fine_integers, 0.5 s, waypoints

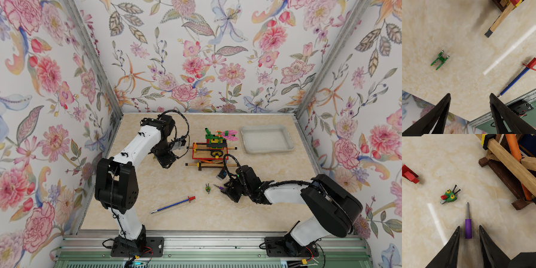R 240 -57 16, 34 58 -74, 86 -51 0, 30. L 322 222 131, 5 4 -100, -79 -61 -6, 66. Camera -137 60 876, 64 -1 -77, 0 -100 1
24014,-5706,1621,-22862,-13090,-8860,3025,32204,22241,13112,-27620,13664,-352,6611

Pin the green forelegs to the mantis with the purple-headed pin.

23999,-5718,1605,-22868,-13092,-8847,3014,29751,30543,9461,-28839,21792,-4893,6690
